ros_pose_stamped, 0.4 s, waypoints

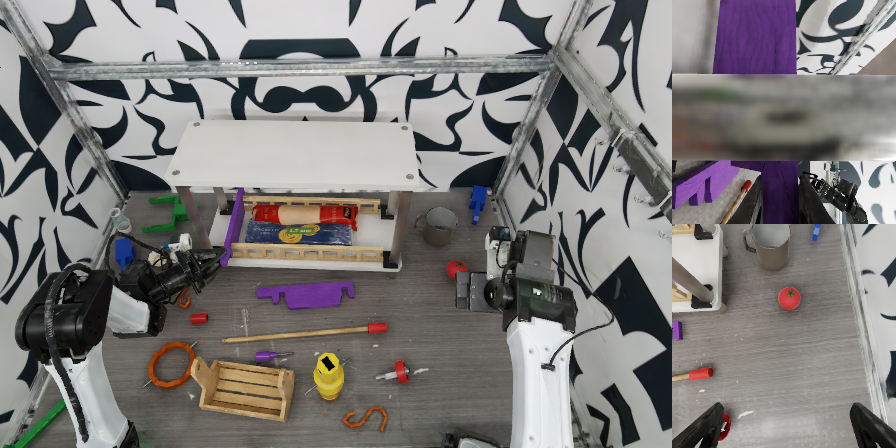R 271 -363 227, 57 -6 -82, -10 -100 1, 92. L 423 183 125, 57 -82 -1, 1 -1 100, 24. Camera -110 -83 889, 63 0 -77, -1 -100 -1
right_pose: {position: {x: 0.2707, y: -0.3627, z: 0.2266}, orientation: {x: 0.953, y: -0.045, z: 0.300, w: 0.019}}
right_gripper: {position: 0.0918}
left_pose: {position: {x: 0.4231, y: 0.1833, z: 0.1254}, orientation: {x: 0.679, y: 0.212, z: 0.207, w: 0.671}}
left_gripper: {position: 0.0239}

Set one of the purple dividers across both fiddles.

right_pose: {position: {x: 0.2709, y: -0.3631, z: 0.2269}, orientation: {x: 0.953, y: -0.041, z: 0.300, w: 0.020}}
right_gripper: {position: 0.0922}
left_pose: {position: {x: 0.4231, y: 0.1833, z: 0.1174}, orientation: {x: 0.680, y: 0.211, z: 0.207, w: 0.671}}
left_gripper: {position: 0.0000}
